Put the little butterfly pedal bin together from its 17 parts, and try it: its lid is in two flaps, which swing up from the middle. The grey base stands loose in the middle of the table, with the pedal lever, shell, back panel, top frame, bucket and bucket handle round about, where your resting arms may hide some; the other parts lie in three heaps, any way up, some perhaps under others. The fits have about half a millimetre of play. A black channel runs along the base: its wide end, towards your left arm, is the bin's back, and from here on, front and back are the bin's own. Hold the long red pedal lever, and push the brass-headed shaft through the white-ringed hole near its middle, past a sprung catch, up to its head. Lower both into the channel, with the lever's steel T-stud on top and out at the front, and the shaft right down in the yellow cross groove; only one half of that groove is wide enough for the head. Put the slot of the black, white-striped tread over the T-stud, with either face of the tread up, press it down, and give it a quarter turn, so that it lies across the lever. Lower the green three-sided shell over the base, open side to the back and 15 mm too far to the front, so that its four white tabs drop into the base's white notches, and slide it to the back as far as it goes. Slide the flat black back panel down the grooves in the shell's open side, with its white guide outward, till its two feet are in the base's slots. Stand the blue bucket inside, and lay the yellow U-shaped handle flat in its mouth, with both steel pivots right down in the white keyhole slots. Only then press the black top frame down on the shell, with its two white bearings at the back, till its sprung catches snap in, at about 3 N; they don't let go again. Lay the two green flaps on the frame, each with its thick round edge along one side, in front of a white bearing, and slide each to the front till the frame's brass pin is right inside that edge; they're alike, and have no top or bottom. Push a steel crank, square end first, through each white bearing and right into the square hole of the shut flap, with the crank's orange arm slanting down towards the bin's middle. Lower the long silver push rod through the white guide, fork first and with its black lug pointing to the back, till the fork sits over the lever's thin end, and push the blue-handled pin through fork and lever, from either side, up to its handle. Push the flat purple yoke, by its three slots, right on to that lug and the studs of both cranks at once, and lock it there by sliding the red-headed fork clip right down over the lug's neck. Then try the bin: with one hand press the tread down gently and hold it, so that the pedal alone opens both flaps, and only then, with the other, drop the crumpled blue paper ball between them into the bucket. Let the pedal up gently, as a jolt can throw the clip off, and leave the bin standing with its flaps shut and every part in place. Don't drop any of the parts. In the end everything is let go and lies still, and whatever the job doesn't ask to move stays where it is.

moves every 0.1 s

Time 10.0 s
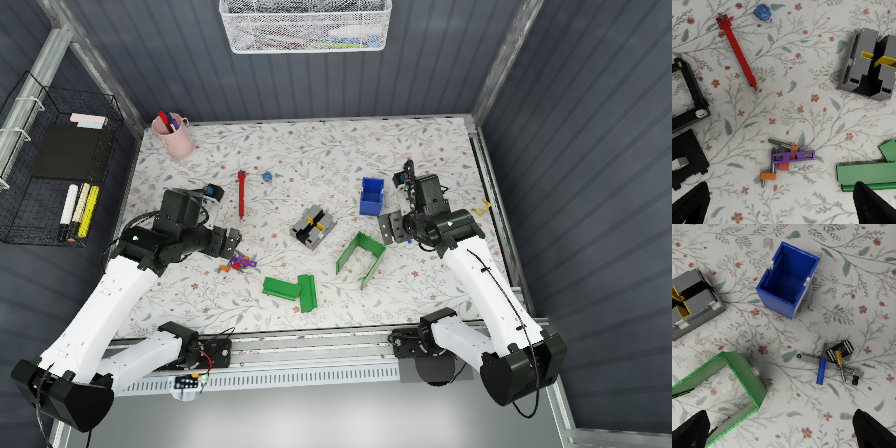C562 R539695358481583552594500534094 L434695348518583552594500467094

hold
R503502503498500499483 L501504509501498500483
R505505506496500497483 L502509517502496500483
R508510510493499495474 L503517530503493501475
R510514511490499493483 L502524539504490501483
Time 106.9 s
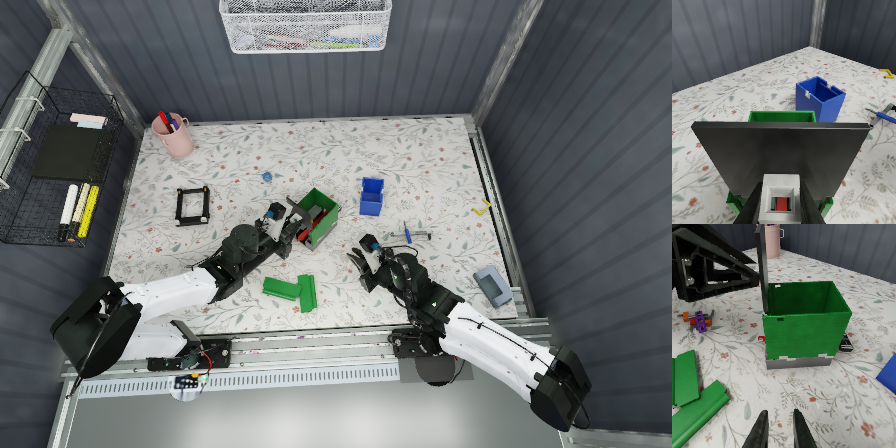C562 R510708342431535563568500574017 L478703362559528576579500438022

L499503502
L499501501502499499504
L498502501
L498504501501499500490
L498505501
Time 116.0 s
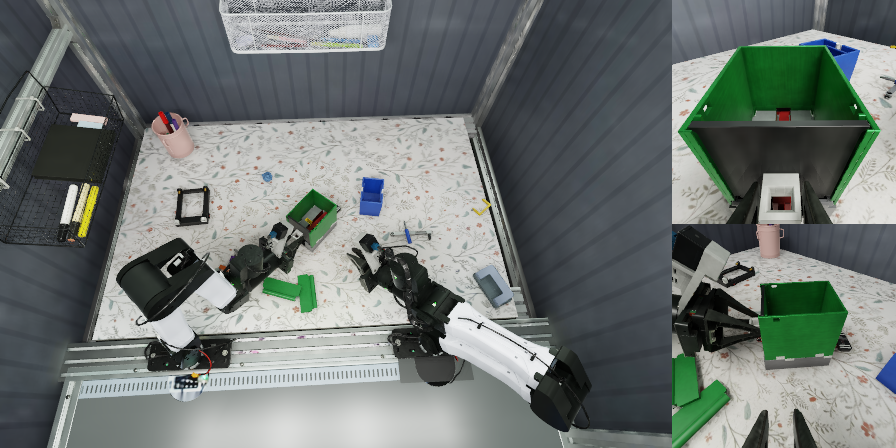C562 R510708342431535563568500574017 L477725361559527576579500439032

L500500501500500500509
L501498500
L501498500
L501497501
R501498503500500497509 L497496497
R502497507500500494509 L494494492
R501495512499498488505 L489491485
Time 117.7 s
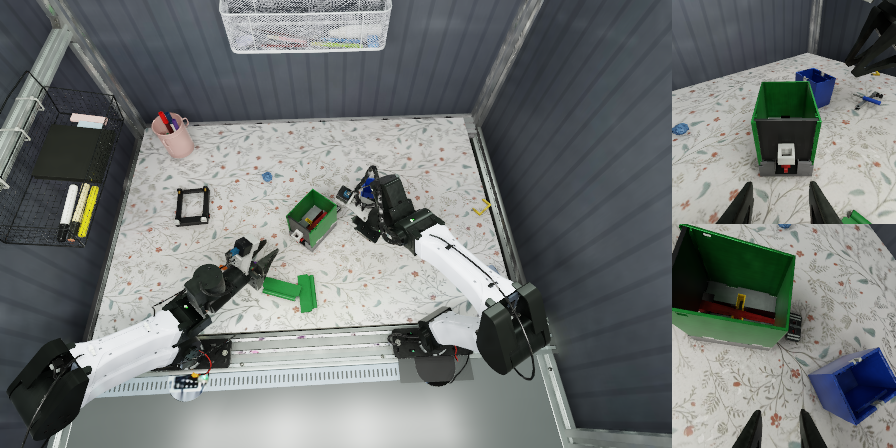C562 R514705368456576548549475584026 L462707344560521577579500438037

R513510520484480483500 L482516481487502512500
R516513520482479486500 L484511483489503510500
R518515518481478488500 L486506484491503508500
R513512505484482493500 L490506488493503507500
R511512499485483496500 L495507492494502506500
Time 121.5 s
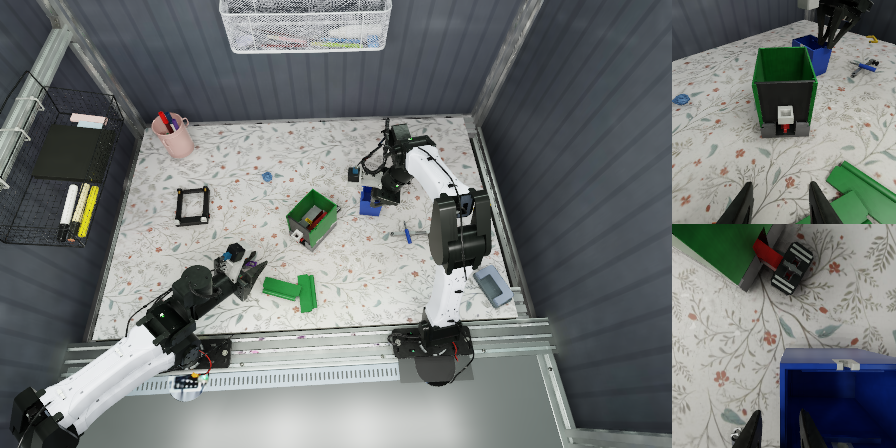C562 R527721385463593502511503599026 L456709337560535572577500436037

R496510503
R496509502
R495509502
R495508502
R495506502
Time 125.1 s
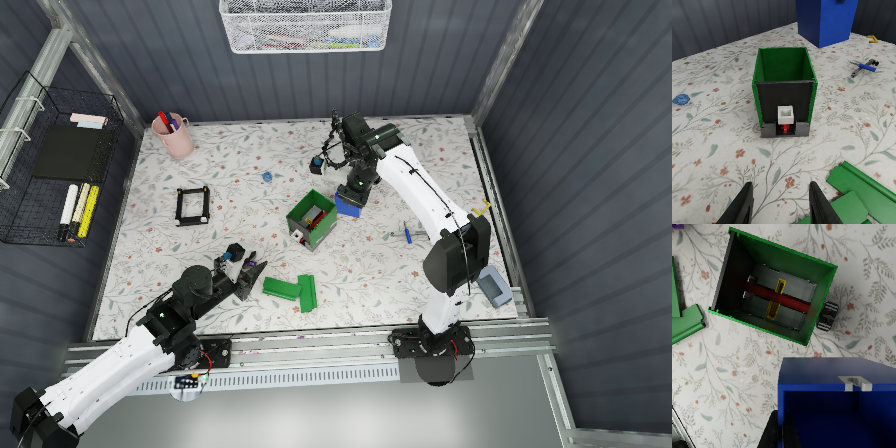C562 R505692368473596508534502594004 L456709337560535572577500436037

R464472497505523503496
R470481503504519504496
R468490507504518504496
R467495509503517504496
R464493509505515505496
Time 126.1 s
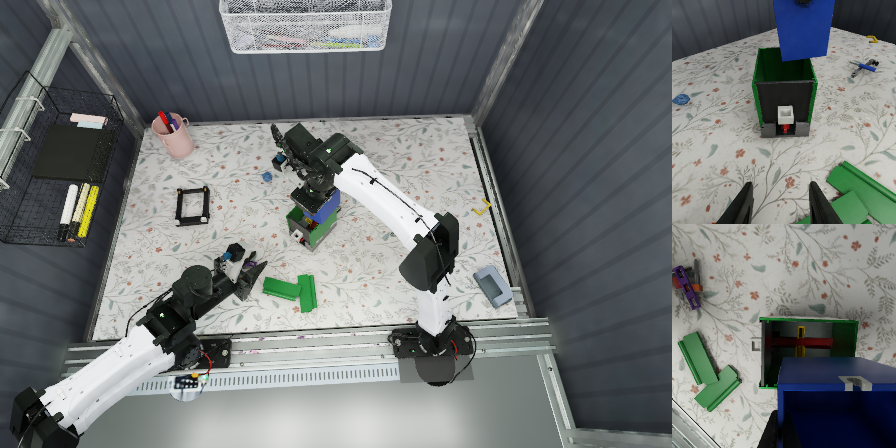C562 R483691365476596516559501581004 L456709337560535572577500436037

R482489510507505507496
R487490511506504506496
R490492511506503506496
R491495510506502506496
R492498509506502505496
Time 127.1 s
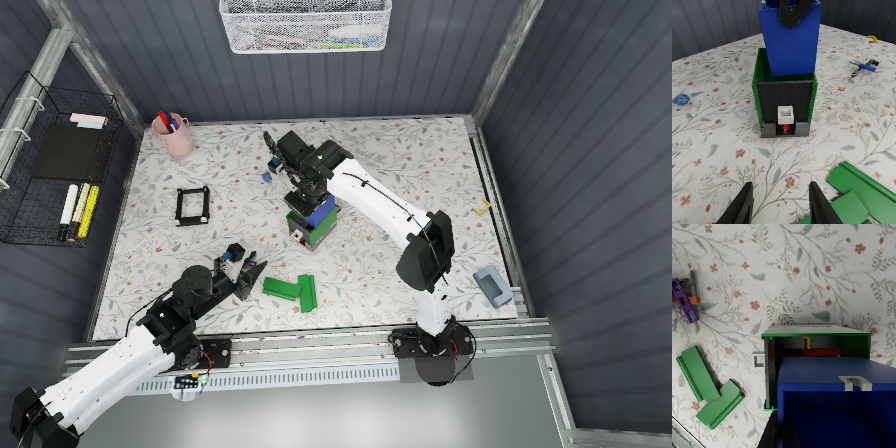C562 R480695366475595518562501578004 L456709337560535572577500436037

R496486506506500505496
R496486506506500505496
R497487505505500505496
R498488503504500504496
R500490501503500503496
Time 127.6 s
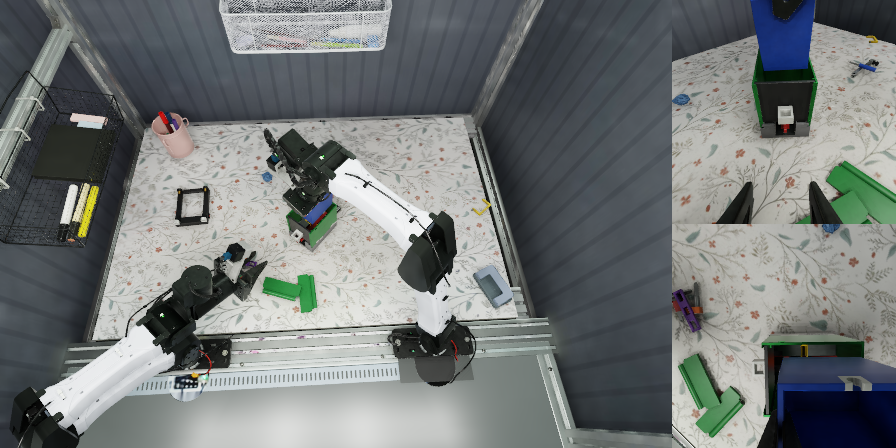C562 R479693367472593522562501578004 L456709337560535572577500436037

R500494501
hold
R501502500
R501503500
R501503500
R500502500
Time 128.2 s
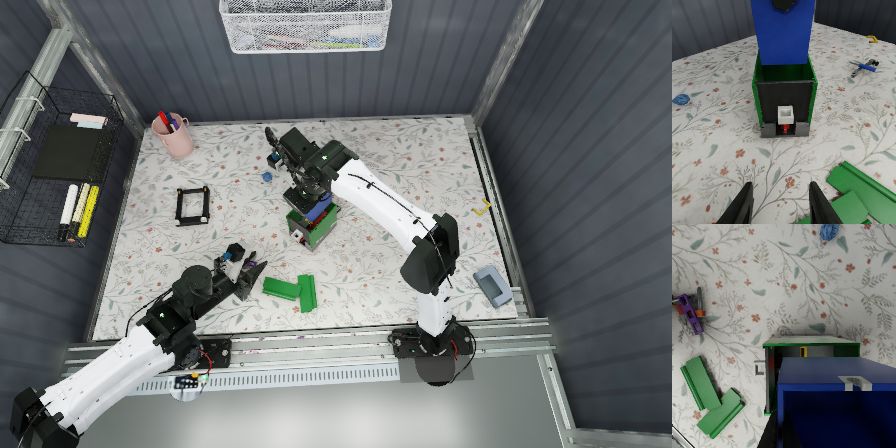C562 R479691367470593523562501578004 L456709337560535572577500436037

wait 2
R500503500
R499505499
R498506498
R498506497
R496505496501499500496
R496504496
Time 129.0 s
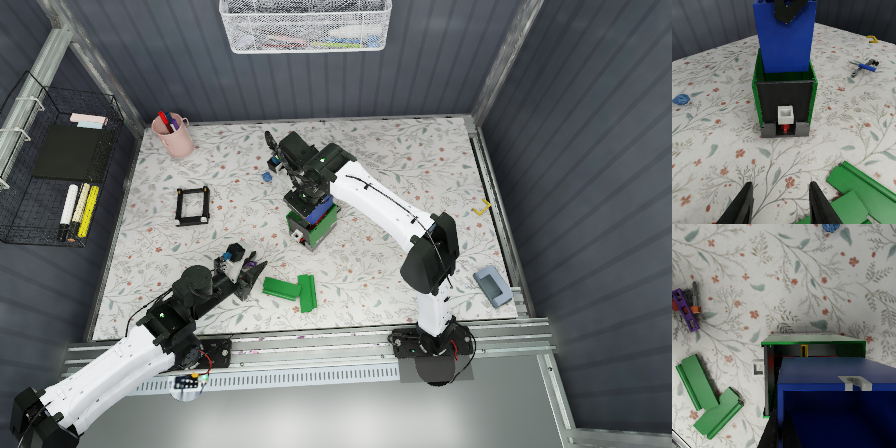C562 R479695367472594522562500578004 L456709337560535572577500436037

R497507498
R499510501
R500513502502500502496
R499514504502500503496
R498513505503500503496
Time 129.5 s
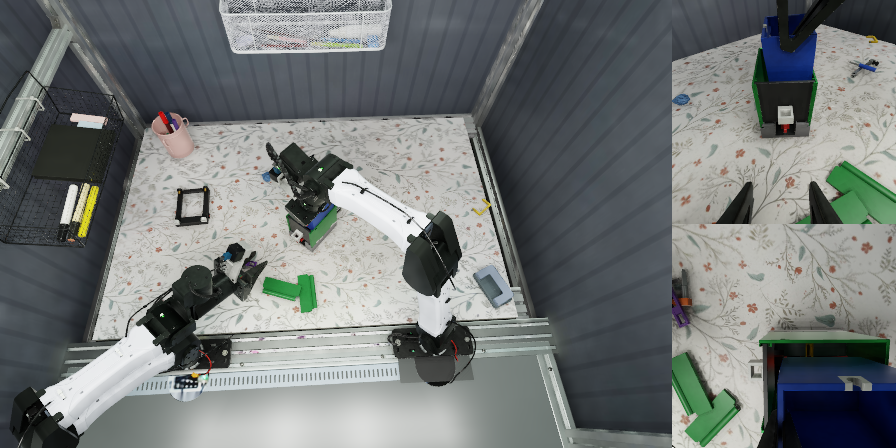C562 R480703366474594520562500579004 L456709337560535572577500436037

R497512505503500504496
R497511505503500504496
R497511505503500503496
R497510506503500503496
R497509506503500503496
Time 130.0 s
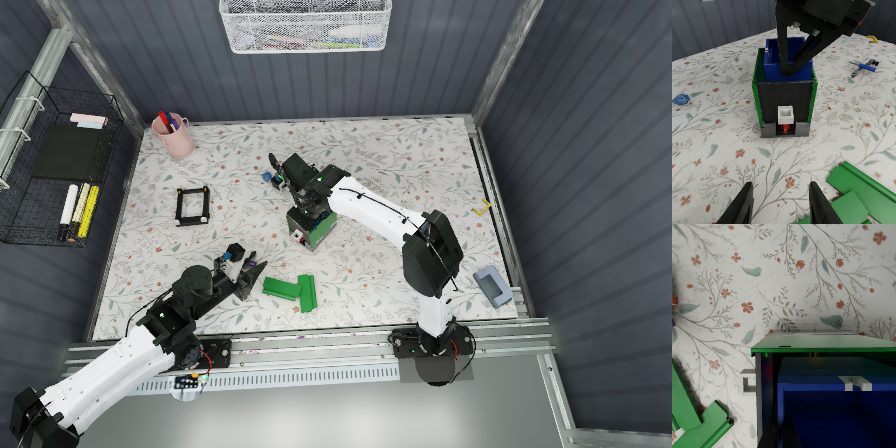C562 R479710366473594521562500579004 L456709337560535572577500436037

R498508505502500503496
R498505505502500503496
R499503505502500503496
R499502504502500502496
R499503503
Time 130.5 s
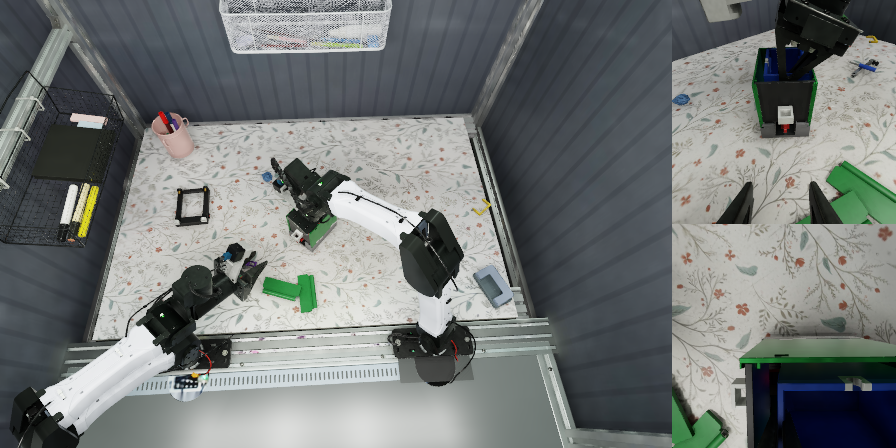C562 R479714367472594522562500578004 L456709337560535572577500436037

R499503503
R499504502
R500504502
R500503501
R501503501
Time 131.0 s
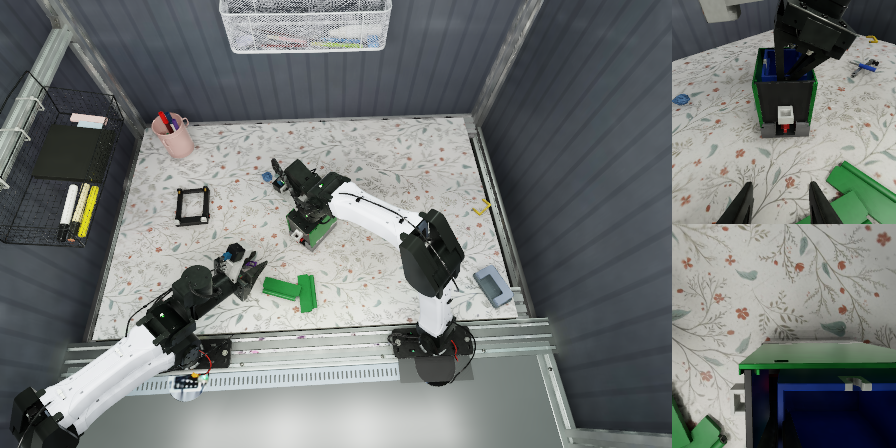C562 R479715367471593523562500578004 L456709337560535572577500436037

R501503500
R501503500
R501503500
R501503500
R501503500
R501503500
R501503500
R501503500
R501503500
R501503500
R501503500
R500502499
R498501498500499500496
R498501498500499500514
R498501498500499500506
R499501498
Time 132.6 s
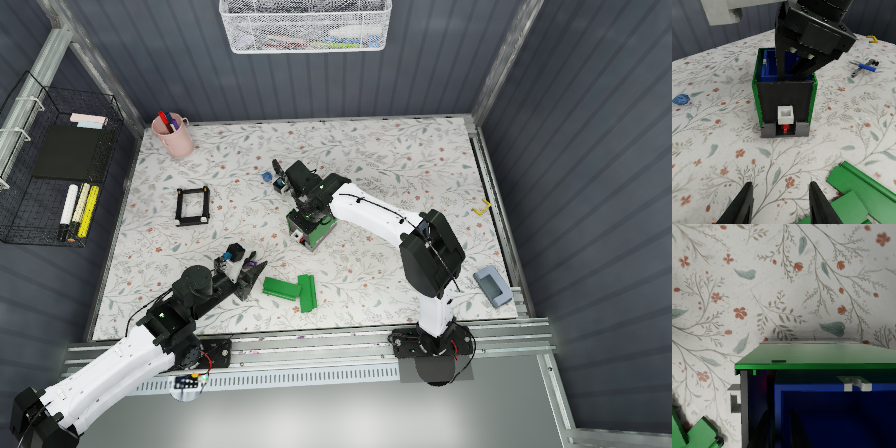C562 R479715367471593524562499579011 L456709337560535572577500436037

R498498498
R498498499
R498498499
R498498499
R499488499
R499479500
R506470505500501499500
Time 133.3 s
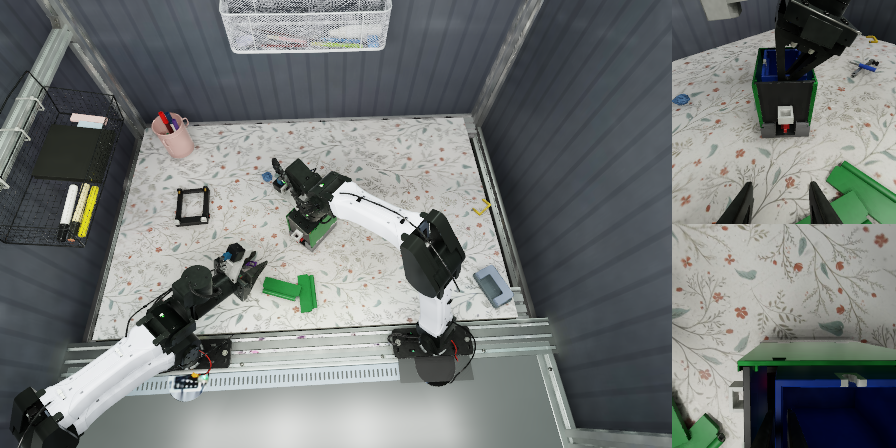C562 R479714367471593524561499579010 L456709337560535572577500436037

R512465509500502499500
R525472512499502496500
R538481516498503493500
R543487516498503492500
R544488514498502492512
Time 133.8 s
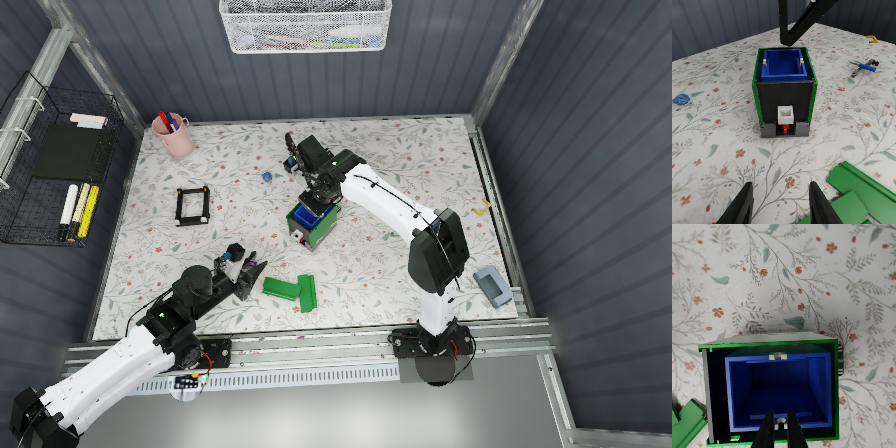C562 R488704375475593525565497576012 L456709337560535572577500436037

R543487513499501492512
R543485513499501492507
R544484512499501492517
R545484510499500492517
R546486508498500491509
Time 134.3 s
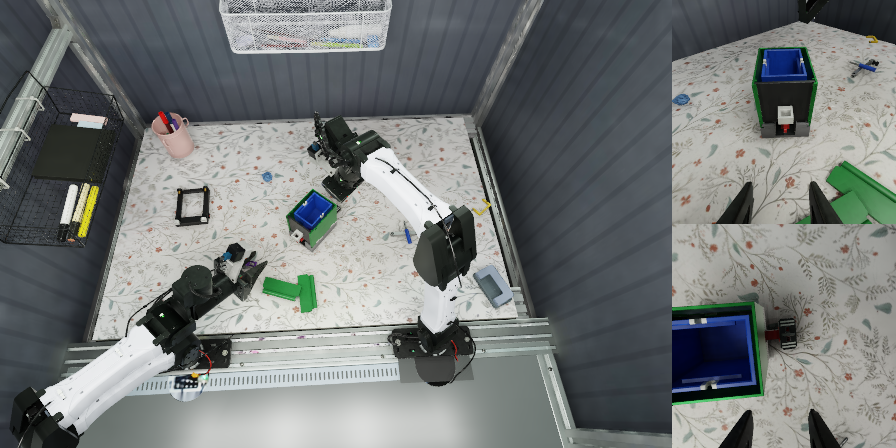C562 R504700382483595524567493574037 L456709337560535572577500436037

R547486505498500491516
R547485504498500491516
R547487502497501492509
R548486500497501492517
R548486498496500492516
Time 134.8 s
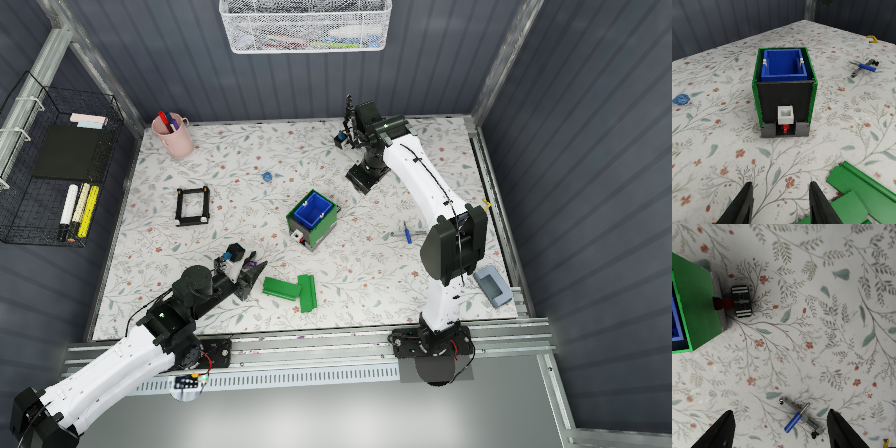C562 R522696387491597523569489572065 L456709337560535572577500436037

R548486497496500492508
R548488497495500493506
R548493497494500493506
R547496497494500493500
R546503500493500493500
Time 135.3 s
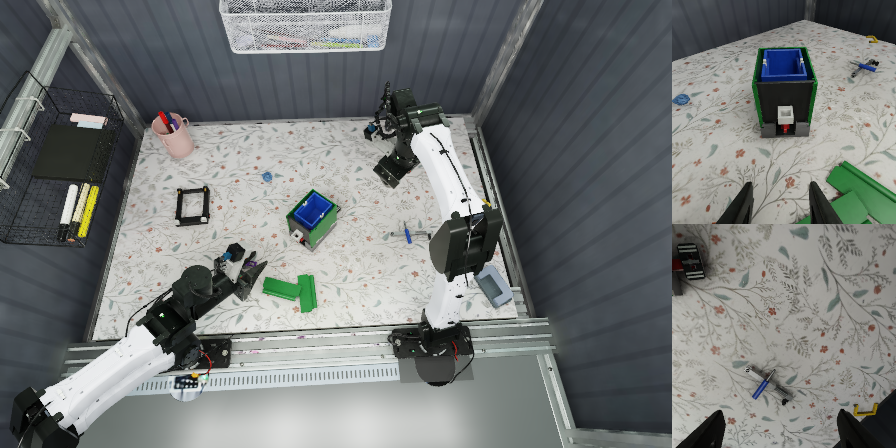C562 R541692389498598520571487569074 L456709337560535572577500436037

R544509502492499493500
R543513505491499493500
R542517506491499494500
R541518506492499495500
R540519506492500495500
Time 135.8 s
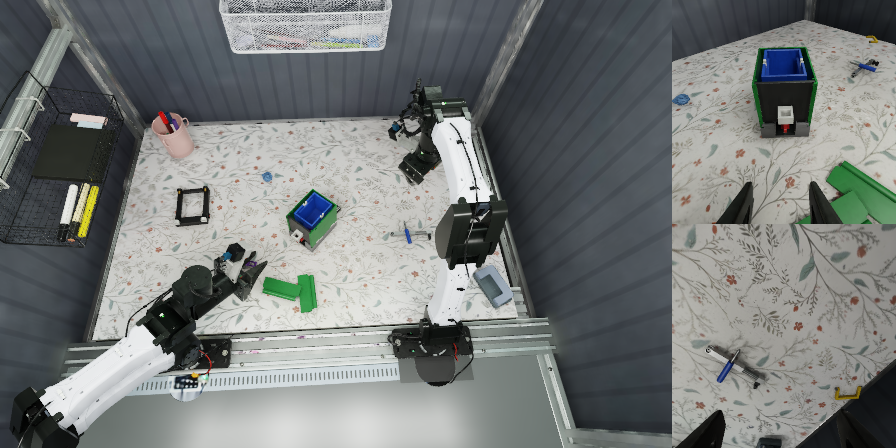C562 R557698393504599513572488569074 L456709337560535572577500436037

R540520506493500496500
R539520506493499496500
R539521505493499497500
R540521506494499497500
R540522505494499497500
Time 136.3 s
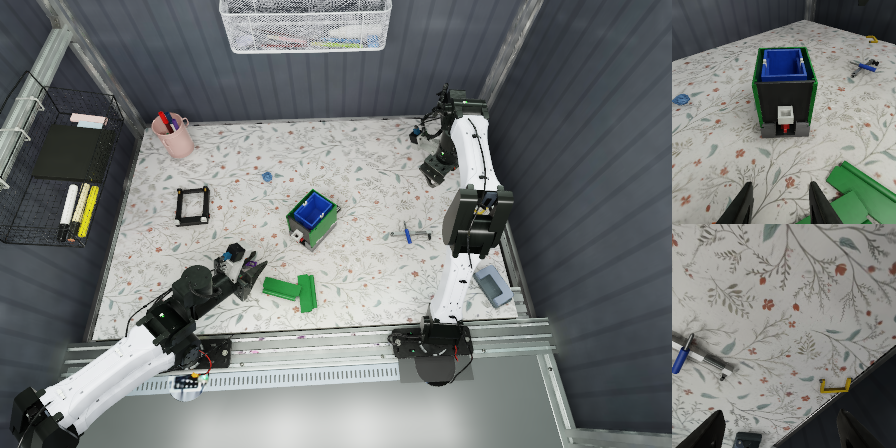C562 R573706397508600505573491568074 L456709337560535572577500436037

R539522503494499497500
R539523502494499498500
R539523500494499498500
R539523499494499499500
R539523497493499499500
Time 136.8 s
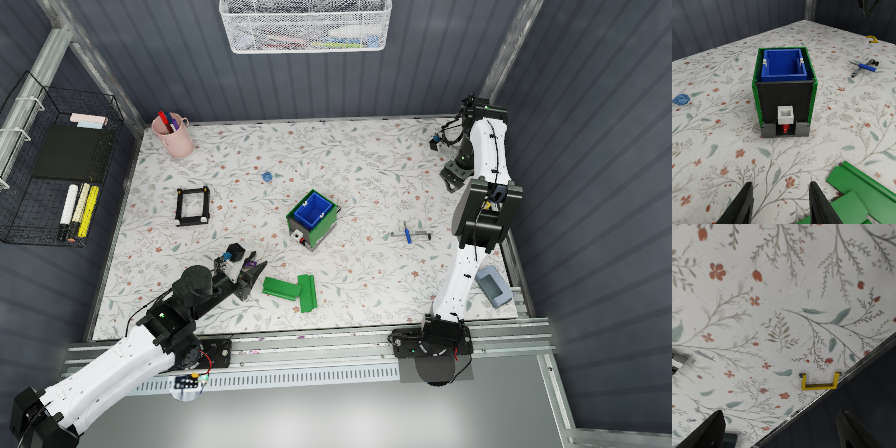C562 R589715398509600499574494567074 L456709337560535572577500436037

R539524495493499499500
R538524493493499499500
R536523490493499500500
R532521490494499500500
R527518491495499500500
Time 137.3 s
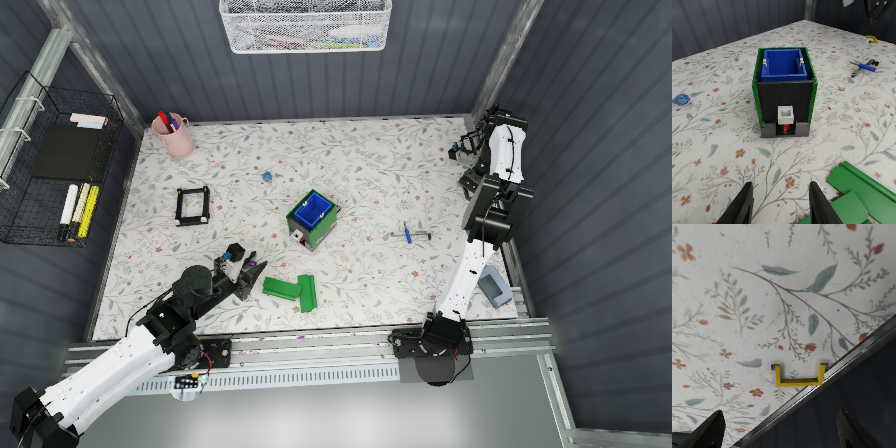C562 R603723396509599494575497566074 L456709337560535572577500436037

R521515492495499500500
R516514493495499501500
R510511494495499501500
R507511494495499501500
R505510494496499500500
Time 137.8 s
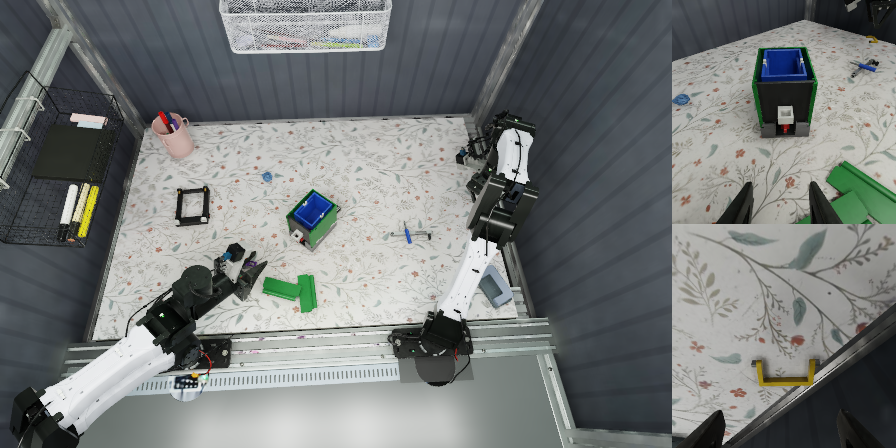C562 R609727396509599492575499566074 L456709337560535572577500436037

R505511494496499500500
R505512493496500501500
R505515490495500501500
R504517489494500502500
R502517489494500502500
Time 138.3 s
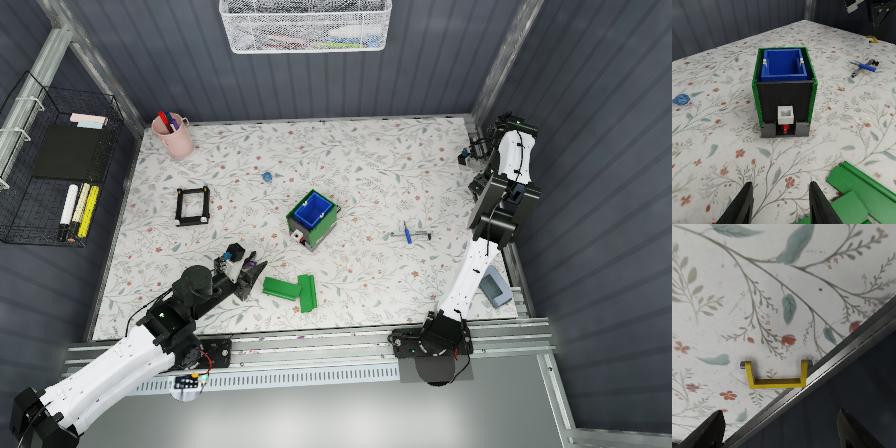C562 R611729396509599493575498566074 L456709337560535572577500436037

R501514490494500502500
R499511490494500501500
R498510490494500502500
R498510490494500502500
R498510490494500502500
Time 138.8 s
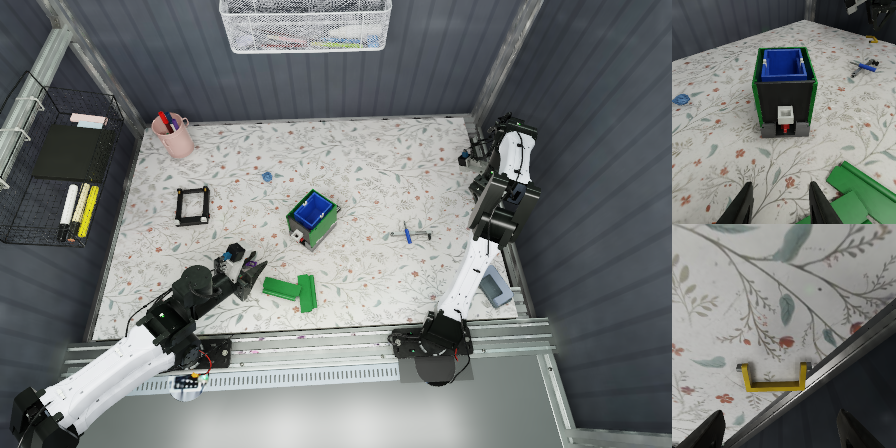C562 R612730396509599493575498566074 L456709337560535572577500436037

R499509491495500501500
R499505493496500501500
R499501494
R500499497
hold
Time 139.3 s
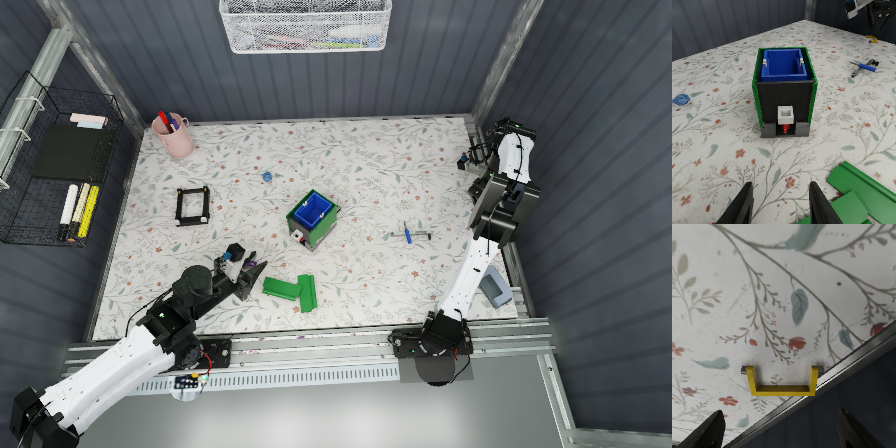C562 R612732394508599489575501566074 L456709337560535572577500436037

hold
hold
hold
R500499502
R500499502
R500499502
R500499502
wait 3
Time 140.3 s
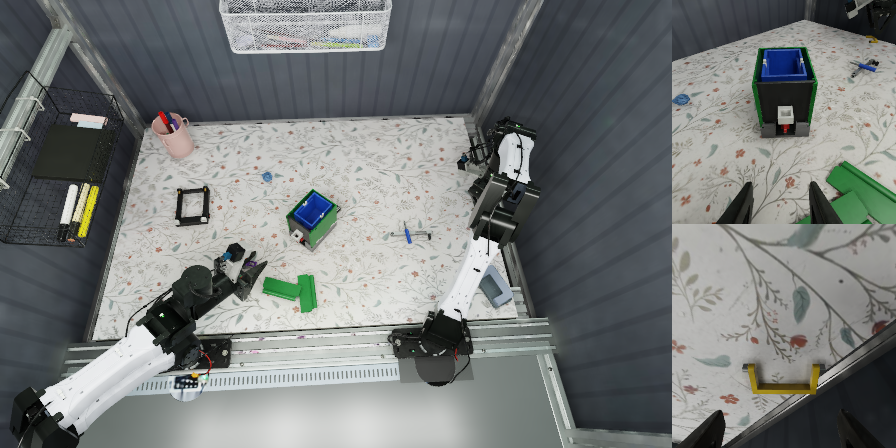C562 R612732394508599488575501566074 L456709337560535572577500436037

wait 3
R501504500
R502509500
R502513500
R502517499
R501515497
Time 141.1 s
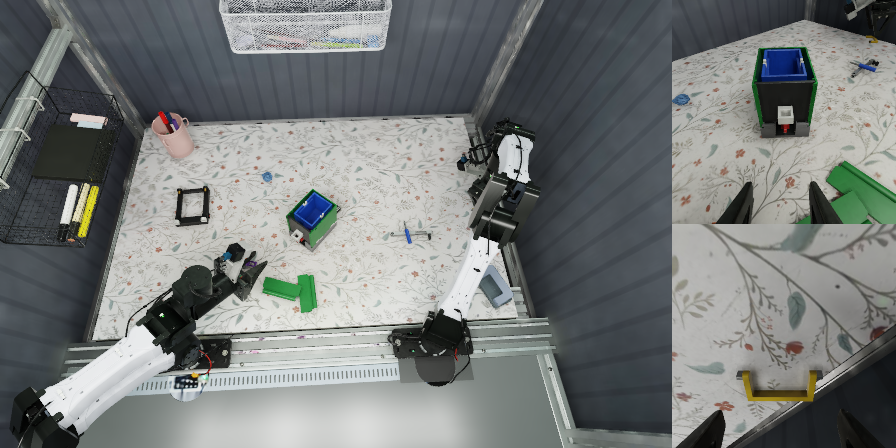C562 R612733394509599489575501566074 L456709337560535572577500436037

R501514497
R502513497
R501514497
R501512497
R501512497
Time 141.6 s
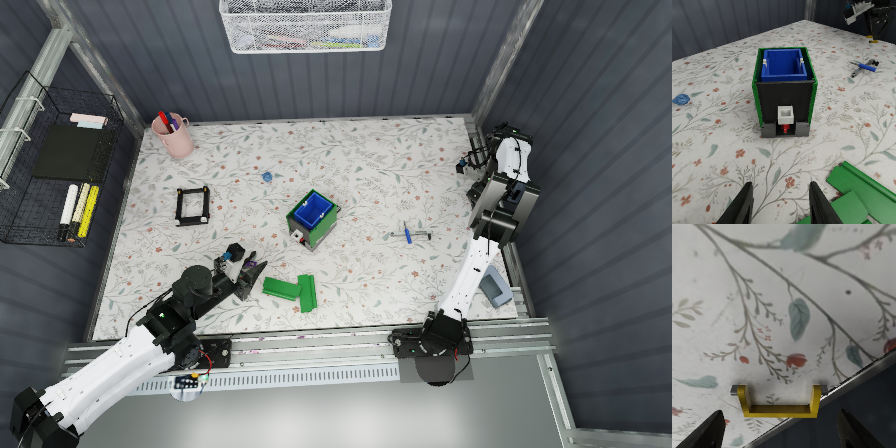C562 R612737394509599489575501566074 L456709337560535572577500436037

R501512497
R501511497
R501509497
R501507497
R500506496
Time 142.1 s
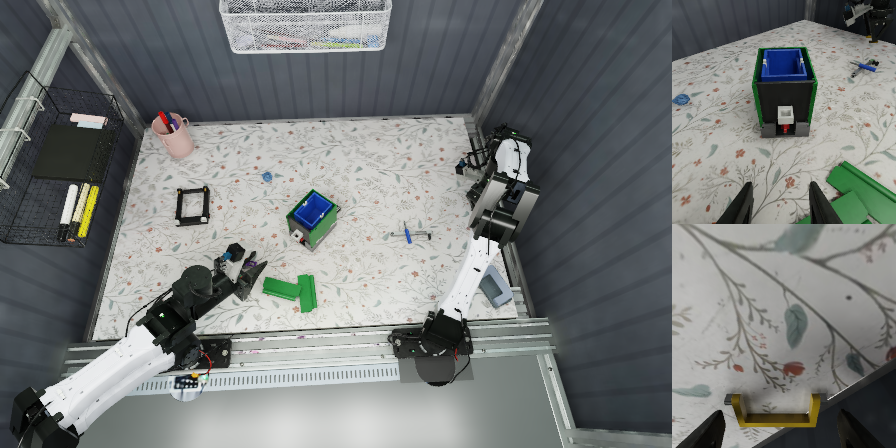C562 R612739394509599490575500566074 L456709337560535572577500436037

R500506496
R500506496
R500504497
R500502498
hold
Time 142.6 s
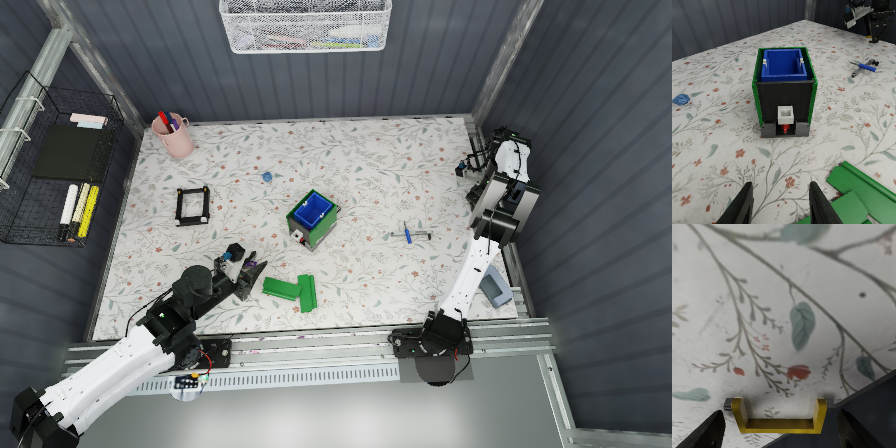C562 R612740393508599489575501566074 L456709337560535572577500436037

hold
hold
hold
hold
R500499500500500500472
R500499500500500500472
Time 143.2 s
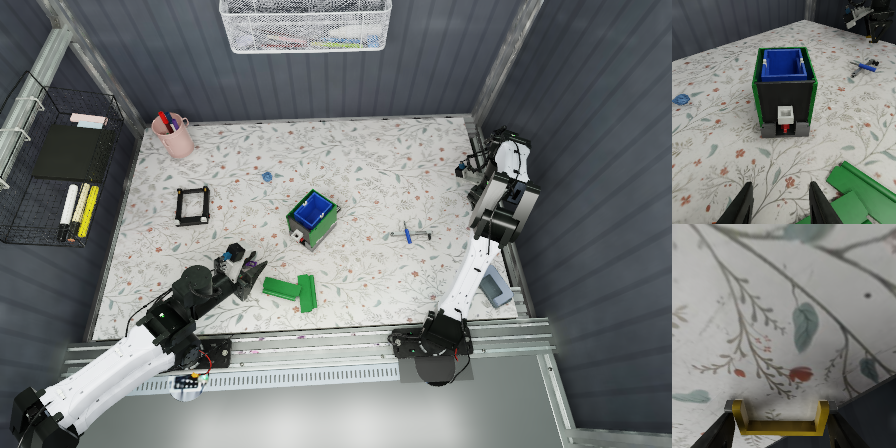C562 R612740393508599488575501566057 L456709337560535572577500436037

R500499500500500500485
R500499500500500500493
R500499500500500500493
R500499500500500500493
R499490501
R497480502
R490476502500497500490
R482476503501494499490
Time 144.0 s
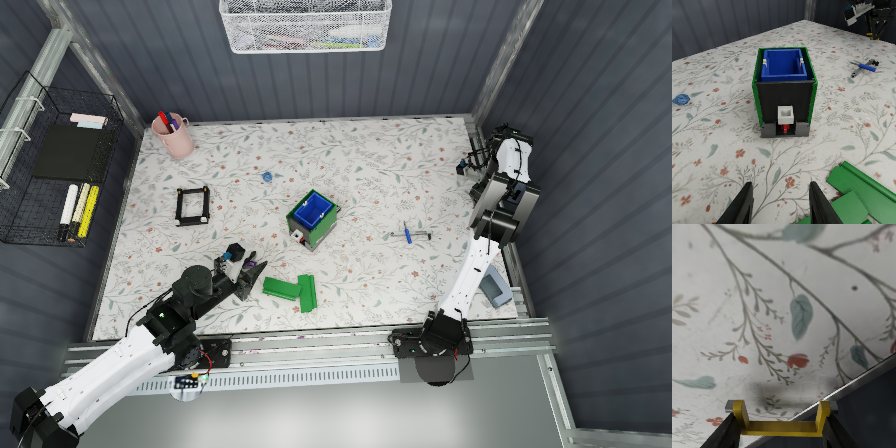C562 R612738393508599488575502567053 L456709337560535572577500436037

R469482499500490500490
R457483499501487499490
R454482500502486499504
R457483501504485498500
R460486500505485498490
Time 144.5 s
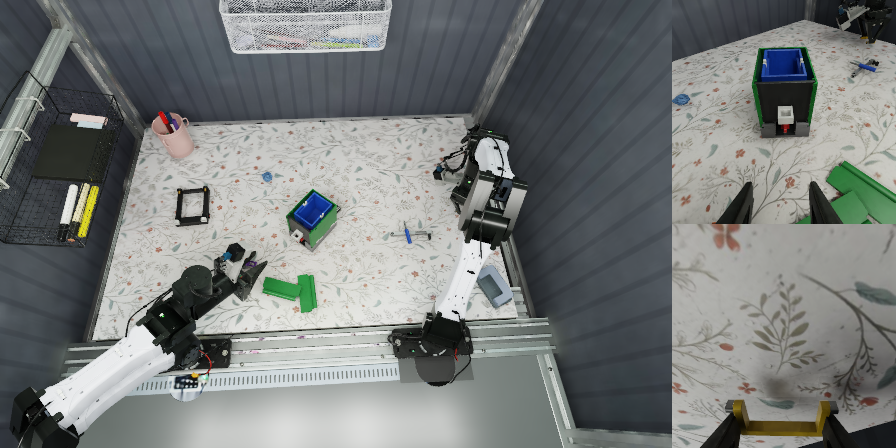C562 R596737390509598485562506578053 L456709337560535572577500436037

R462489497505486498490
R475489501506490498490
R480491502506492498490
R483493502506493498490
R482494499505493498490
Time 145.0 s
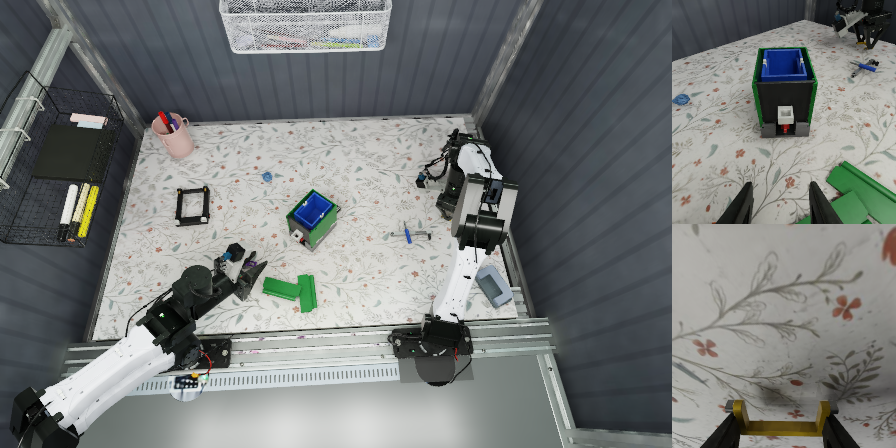C562 R586738386511598486552506585053 L456709337560535572577500436037

R482493501505493499490
R488490504505495499504
R494493506505497499490
R497495505505498499493
R497498504505498499493
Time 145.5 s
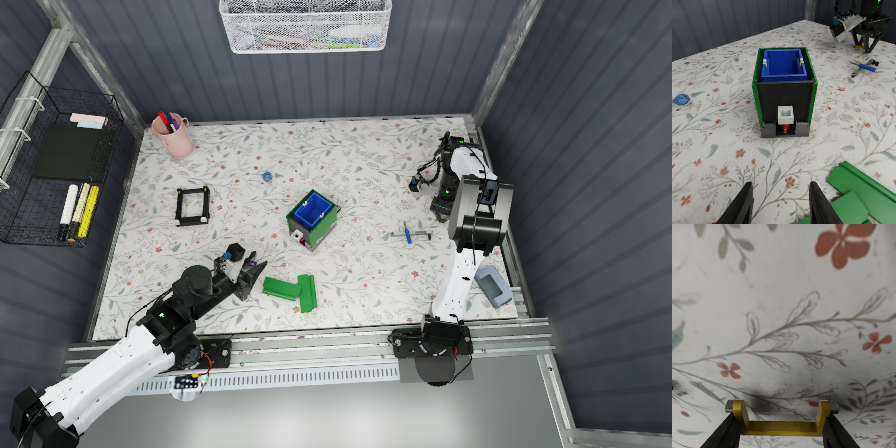C562 R582739386511599488548505587053 L456709337560535572577500436037

R497499504504498499493
R497498505505498499490
R497500506504499499490
R496500505504499499490
R496499505503499499490
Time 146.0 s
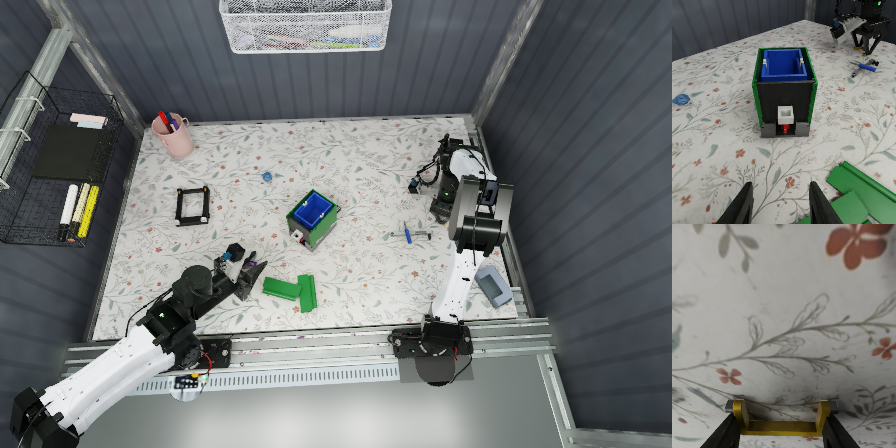C562 R582740385512599489548504588053 L456709337560535572577500436037

R496499504503499499504
R496499504503499500490
R496499504503499500493
R496499504503499500493
R496499504502499500493
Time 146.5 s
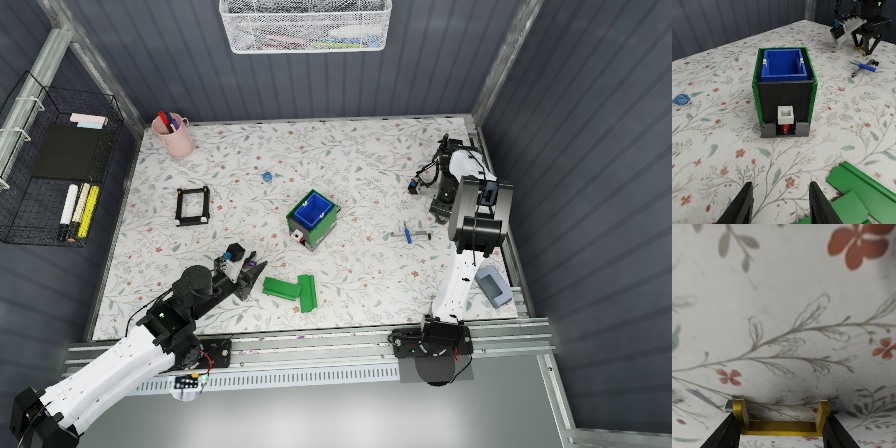C562 R582740385513599490547503588053 L456709337560535572577500436037

R497499504
R497499503
hold
hold
hold
R499499499500501501514
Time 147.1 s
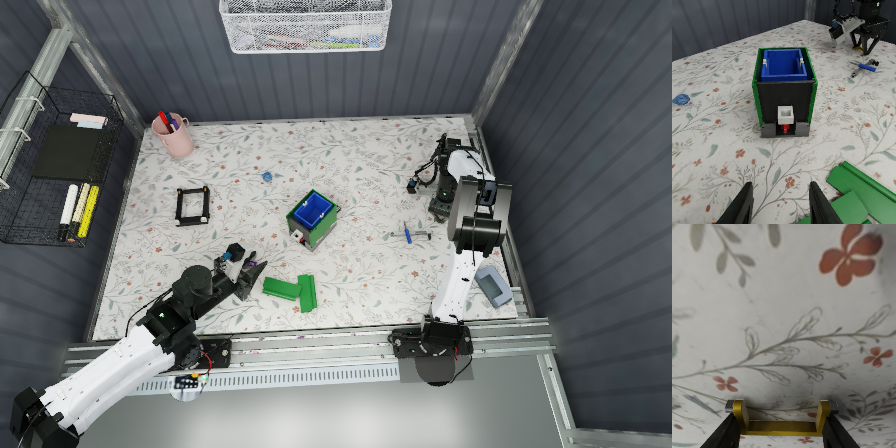C562 R581740386513599491547502588055 L456709337560535572577500436037

R499499499500500501514
R500499500500500501510
hold
R501499499
R502499499
R501489499
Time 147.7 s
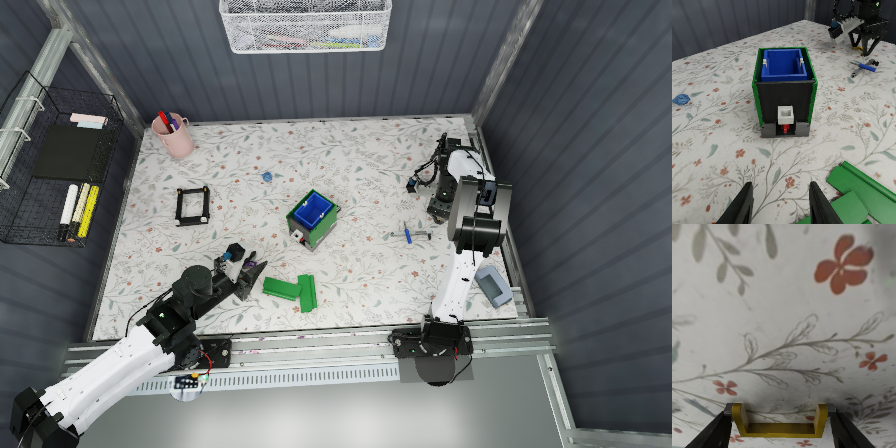C562 R581740387512599492547502588066 L456709337560535572577500436037

R501480500500500499500
R502475501501506498500
R504472503504512498500
R504477501506519498500
R504483499506523498500
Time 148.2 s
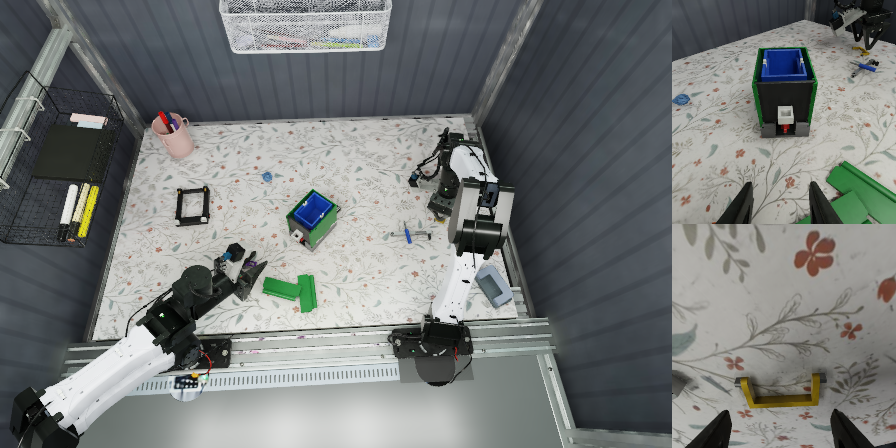C562 R581735387512599493555499584066 L456709337560535572577500436037

R504488500506525499481
R503493499506527500481
R503495498506528500473
R504495498506529500483
R504494500507529500487
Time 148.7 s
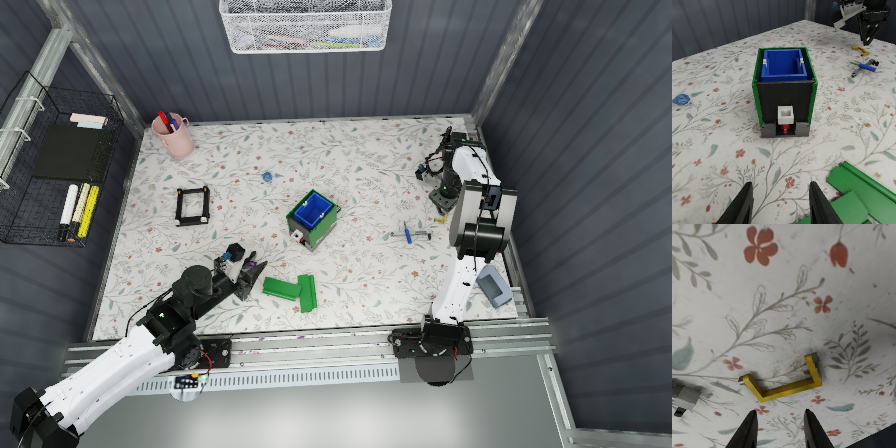C562 R581733386511599494577495564030 L456708337560535572577500436037

R504494500508529500500
R504495500508529500500
R505495502508529500500
R505495503508529501500
R505495503508529501500
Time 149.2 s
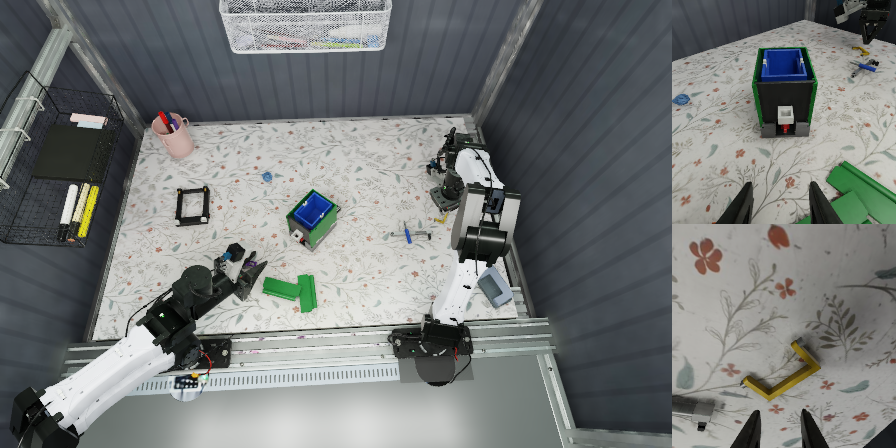C562 R582732385509600497593493536027 L456708337560535572577500436037

R505495502508529501500
R505494503509528501500
R505494504509528501500
R505495504509529501500
R505495504509529501500
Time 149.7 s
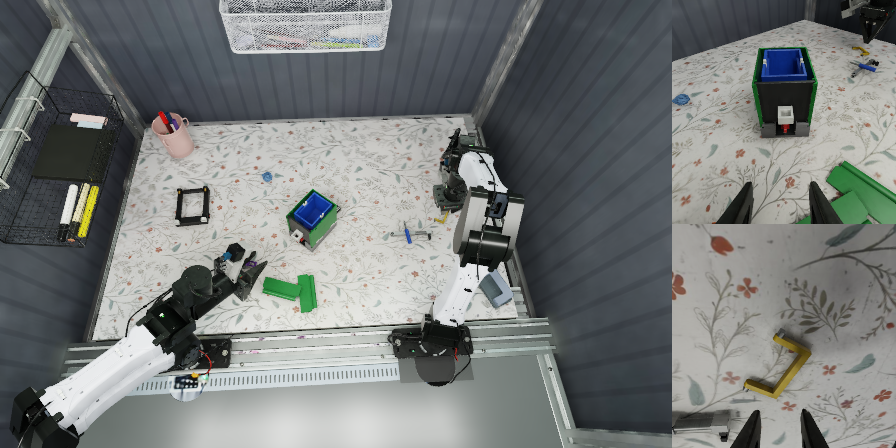C562 R582731384507600500599493508027 L456708337560535572577500436037

R505495504508529501500
R505494504508529501500
R506494505508529501500
R506495504508529502500
R506495504509529502500
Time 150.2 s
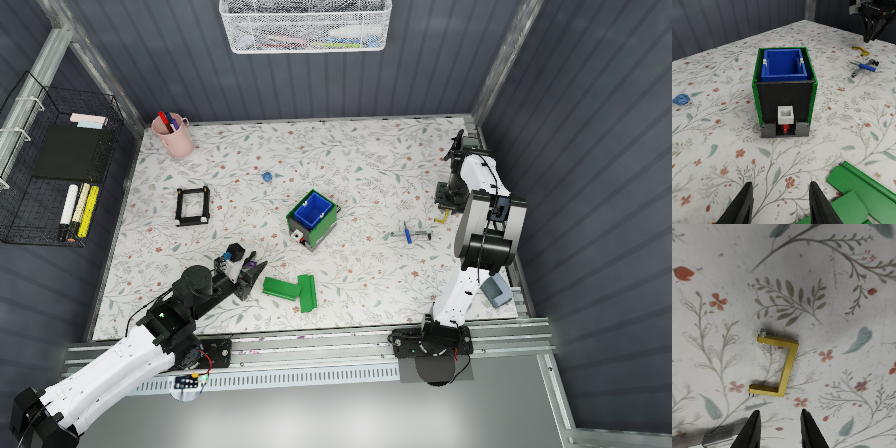C562 R582731384506600503597495476027 L456708337560535572577500436037

R506499505508523501500
R506501506506517500500
R506504507506512500500
R506505507505509499500
R506504506504507499500
